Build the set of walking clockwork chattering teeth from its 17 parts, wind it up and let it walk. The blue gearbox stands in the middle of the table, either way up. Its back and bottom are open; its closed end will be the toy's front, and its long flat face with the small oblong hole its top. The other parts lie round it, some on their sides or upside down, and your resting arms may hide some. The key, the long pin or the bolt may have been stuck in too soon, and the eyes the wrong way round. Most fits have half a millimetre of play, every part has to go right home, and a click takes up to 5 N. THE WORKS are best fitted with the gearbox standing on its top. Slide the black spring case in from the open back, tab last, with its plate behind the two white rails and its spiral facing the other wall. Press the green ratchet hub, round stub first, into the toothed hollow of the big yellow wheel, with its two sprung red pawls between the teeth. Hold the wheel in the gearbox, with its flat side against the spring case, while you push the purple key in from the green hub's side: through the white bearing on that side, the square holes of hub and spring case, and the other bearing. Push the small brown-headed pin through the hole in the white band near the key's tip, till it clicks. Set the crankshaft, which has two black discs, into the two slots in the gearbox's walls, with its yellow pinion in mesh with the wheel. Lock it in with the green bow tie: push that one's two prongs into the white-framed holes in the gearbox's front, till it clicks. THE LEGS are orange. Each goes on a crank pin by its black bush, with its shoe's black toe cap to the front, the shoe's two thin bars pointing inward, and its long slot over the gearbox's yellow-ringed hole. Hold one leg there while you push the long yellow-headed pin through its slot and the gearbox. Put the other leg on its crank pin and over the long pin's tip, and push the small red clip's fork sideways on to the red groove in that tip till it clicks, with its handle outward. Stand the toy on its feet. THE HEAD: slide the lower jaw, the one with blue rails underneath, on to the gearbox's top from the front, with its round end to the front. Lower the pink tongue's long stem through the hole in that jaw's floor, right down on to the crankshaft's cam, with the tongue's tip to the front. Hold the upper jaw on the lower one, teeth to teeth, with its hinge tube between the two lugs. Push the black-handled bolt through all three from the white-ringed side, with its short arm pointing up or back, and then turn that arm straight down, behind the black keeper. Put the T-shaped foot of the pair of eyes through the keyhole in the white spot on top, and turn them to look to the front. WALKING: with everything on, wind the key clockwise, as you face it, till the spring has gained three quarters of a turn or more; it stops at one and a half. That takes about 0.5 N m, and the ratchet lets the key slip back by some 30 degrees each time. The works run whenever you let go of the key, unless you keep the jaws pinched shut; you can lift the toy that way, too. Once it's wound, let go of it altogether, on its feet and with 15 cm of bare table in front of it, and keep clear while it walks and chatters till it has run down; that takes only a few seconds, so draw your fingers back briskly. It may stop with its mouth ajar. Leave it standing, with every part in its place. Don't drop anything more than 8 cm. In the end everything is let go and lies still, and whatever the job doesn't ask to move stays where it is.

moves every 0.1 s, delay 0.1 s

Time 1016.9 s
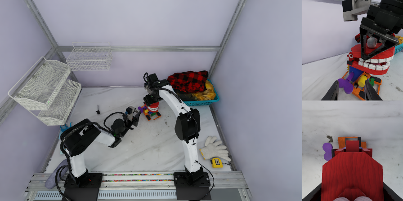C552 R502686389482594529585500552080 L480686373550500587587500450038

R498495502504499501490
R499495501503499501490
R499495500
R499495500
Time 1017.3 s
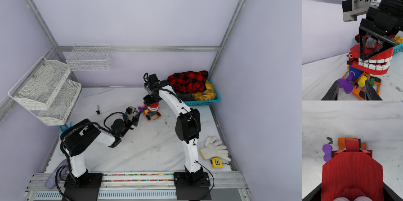C552 R502686389481593531585500552080 L480686373550500587587500450038

R499494500
R500494499
R500495499
R499495500
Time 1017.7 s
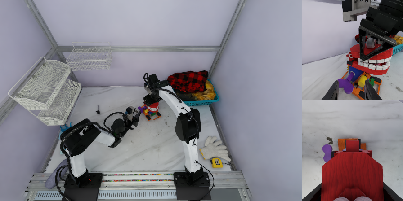C552 R502686389481593531585500552080 L480686373550500587587500450038

R499495501
R499497501
R499498501
hold
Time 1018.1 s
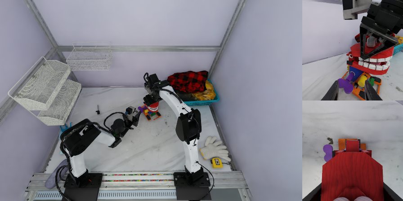C552 R502686389481593532585500552080 L480686373550500587587500450038

L486506502498496501509
L472512504495492501509
L472512503495492501506
L464513505493489501500
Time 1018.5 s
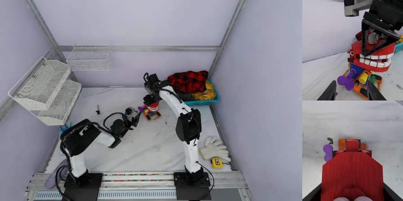C552 R502685389480593532585500553080 L478688372548503587588500452046

L459509506493487500500
L452510507493485500500
L449512507492484500500
L449515507491484500500
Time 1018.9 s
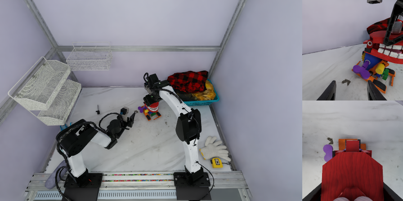C552 R502685389480593532585500553080 L467693374538511592592498462047

L449517506491485501500
L462511504493488500500
L462512503493488500500
L460513502492488500500
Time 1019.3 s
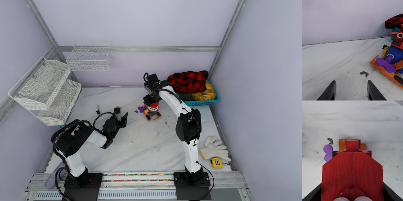C552 R502685389480593532585500553080 L454698377525519595597496475047

L452516503491486501500
L460512503493488501500
L462513502493488501500
L461515501492488501500
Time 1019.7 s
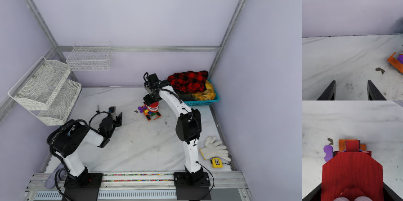C552 R502685389480593532585500553080 L443702378514526596599496487047

L452517502491485501500
L461513501493488501500
L462513500493488501500
L461514500492488502500
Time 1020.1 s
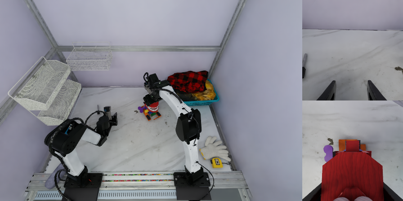C552 R502685389480593532585500553080 L432706380503533594600496498047

L453516501491485502500
L462512501493488501500
L463512502493488501500
L464511504493488501500
